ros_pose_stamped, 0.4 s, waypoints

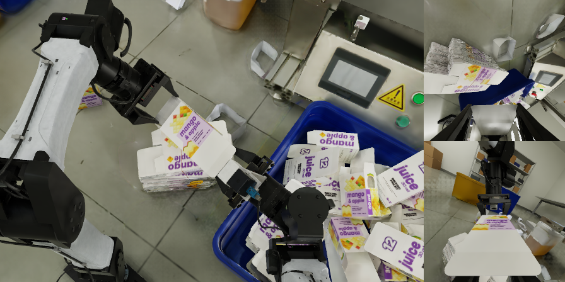R 276 151 245, 6 99 8, 90 -9 42, 38. L 305 307 217, 38 -39 -84, 89 -9 44, 63. Camera 59 -5 802, 37 28 -89, 61 -79 0
right_pose: {position: {x: 0.2757, y: 0.1512, z: 0.2454}, orientation: {x: -0.381, y: -0.559, z: -0.632, w: 0.377}}
right_gripper: {position: 0.0382}
left_pose: {position: {x: 0.3045, y: 0.3066, z: 0.2169}, orientation: {x: 0.737, y: 0.614, z: 0.021, w: 0.281}}
left_gripper: {position: 0.0631}

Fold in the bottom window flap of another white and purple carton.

right_pose: {position: {x: 0.2778, y: 0.1543, z: 0.2436}, orientation: {x: -0.387, y: -0.559, z: -0.630, w: 0.376}}
right_gripper: {position: 0.0312}
left_pose: {position: {x: 0.3044, y: 0.3065, z: 0.2168}, orientation: {x: 0.737, y: 0.614, z: 0.021, w: 0.281}}
left_gripper: {position: 0.0609}
